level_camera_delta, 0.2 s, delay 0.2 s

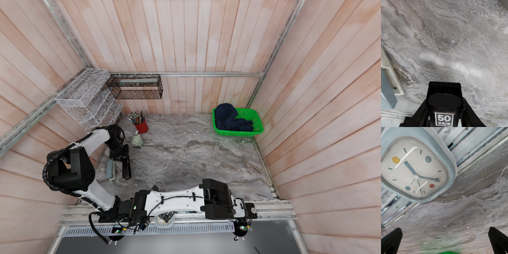R -125 697 88, 12 97 23, -77 -5 64, 106. L -412 725 318, 7 99 -13, 92 -1 39, 36. Camera 799, 0 78 62, 100 0 0

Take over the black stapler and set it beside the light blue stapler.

R499504473488530516501 L475541500495500499464
